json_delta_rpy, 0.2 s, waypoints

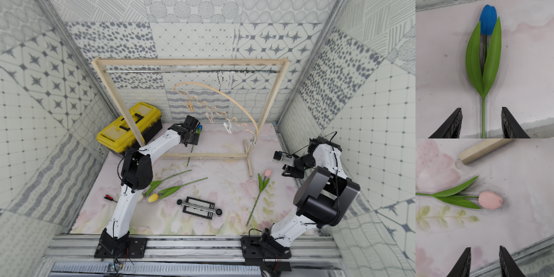R 299 -445 109, 14 27 -95, 90 -44 1, 34. L 535 32 66, 52 -11 -85, -21 -98 0, 48. Camera -40 -58 794, 63 0 -78, 0 -100 0

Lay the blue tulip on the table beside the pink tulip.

{"right": {"position": {"x": -0.2, "y": 0.2, "z": -0.1}, "rotation": {"roll": 0.1, "pitch": 0.1, "yaw": 0.0}}, "left": {"position": {"x": -0.3, "y": 0.7, "z": -4.2}, "rotation": {"roll": 0.2, "pitch": 0.2, "yaw": 0.0}}}
